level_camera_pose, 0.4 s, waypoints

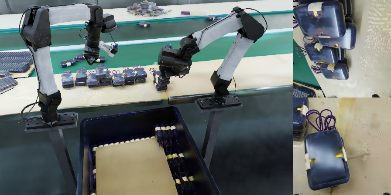R 117 589 994, -19 71 67, 95 -5 32, 86. L -264 516 1006, -27 94 22, 8 25 -97, 60. Camera 697, 0 60 80, 100 0 0
R529647499481571567595495532086 L434629501473594522508525403060

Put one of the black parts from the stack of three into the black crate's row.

R523657505464571560585500552086 L445635493465588532465519408060
